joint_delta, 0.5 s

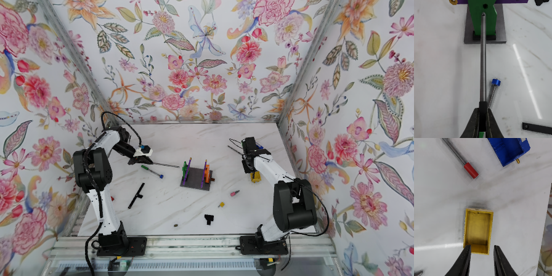R joints 8 90 59 -41 21 -4, 339 -312 102, 34 -30 -89, 9 -93 35, 28. L joints 8 124 99 -80 43 115, 373 244 104, -11 -69 -71, -98 18 -2, 9. Camera -120 -61 901, 64 0 -77, -1 -100 0

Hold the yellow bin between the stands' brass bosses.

R483496455495521542501 L501503501489498501491
